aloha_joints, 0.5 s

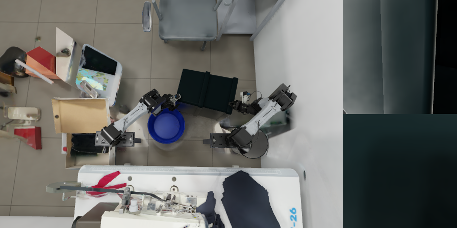R joints 137 201 100 60 13 9, -309 26 339, -39 66 -64, 85 53 3, 73. L joints 133 175 79 -8 -45 -34, -268 423 428, -38 -61 -69, 16 69 -70, 29. Camera 18 -6 1705, -16 0 -99, -2 100 0
[2.327, 3.056, 1.372, -0.143, -0.777, -0.587, 0.32, 2.399, 3.514, 1.743, 1.051, 0.219, 0.157, 0.79]

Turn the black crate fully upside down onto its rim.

[2.325, 3.055, 1.373, -0.132, -0.738, -0.588, 0.00, 2.398, 3.516, 1.745, 1.053, 0.219, 0.157, 0.68]
